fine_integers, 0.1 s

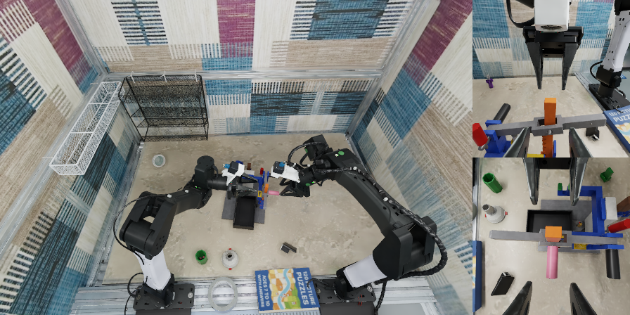R 289 -116 216, 8 61 -79, 98 -17 -3, 37. L 306 -13 215, -14 -99 -4, -99 14 1, 38. Camera -112 48 915, 62 0 -79, -3 -100 -2
28926,-11552,21598,-20071,-16716,-6698,3660,30577,-1345,21519,11341,-12940,10758,3751

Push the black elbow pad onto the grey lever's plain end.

28942,-11813,21620,-20075,-16618,-6738,4053,30528,-1526,21723,11432,-12886,10677,3788
